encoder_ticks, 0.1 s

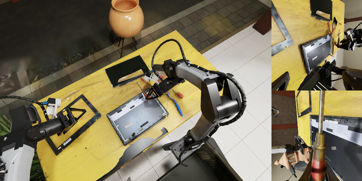R joints -14 104 66 -67 -57 -24, 297 -219 121, 7 84 -53, 7 -54 -84, 22. L joints -8 102 86 -54 48 -14, 369 106 202, 12 -76 -63, -12 -65 75, 93. Camera 117 -23 792, 34 -22 -91, -54 -84 0
1885,3235,2799,1288,1404,1770,22,1952,3211,3029,1432,2590,1894,93

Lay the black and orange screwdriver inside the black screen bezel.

2037,3149,2652,1717,1231,2229,0,1907,3320,3021,1581,2756,1796,93
